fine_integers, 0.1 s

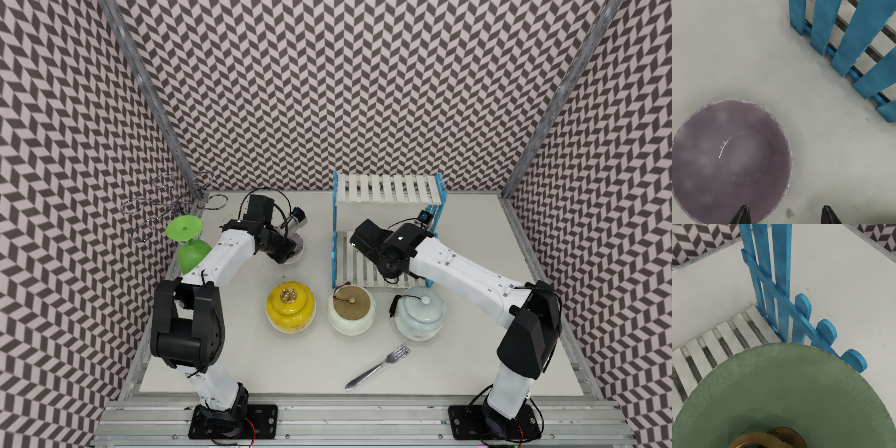R 344 -130 209, 62 -46 -63, -58 -81 2, 81. L 415 200 120, 44 -33 -84, -68 -73 -6, 40. Camera -130 65 882, 64 0 -77, 0 -100 0
34377,-13000,20870,24934,-7870,11689,8085,41471,20018,12007,26670,-10720,8293,4008

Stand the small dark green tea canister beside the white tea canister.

31105,-15080,24206,26797,-5300,11932,7458,41466,20016,11988,26678,-10721,8295,3995
